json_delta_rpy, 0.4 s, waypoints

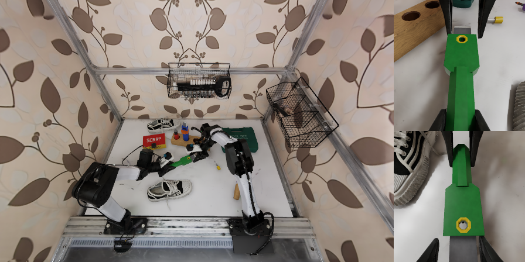R 358 -20 67, -29 65 -70, 91 41 0, 46. L 308 102 58, 35 -76 -55, -91 -42 0, 28. Camera -123 -57 912, 63 1 -77, 1 -100 -1

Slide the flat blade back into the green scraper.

{"right": {"position": {"x": 18.4, "y": -37.2, "z": 34.4}, "rotation": {"roll": 0.2, "pitch": -0.2, "yaw": -0.8}, "grip": 0.49}, "left": {"position": {"x": -1.9, "y": 0.8, "z": -2.7}, "rotation": {"roll": 0.4, "pitch": 0.7, "yaw": 0.2}, "grip": 0.00}}
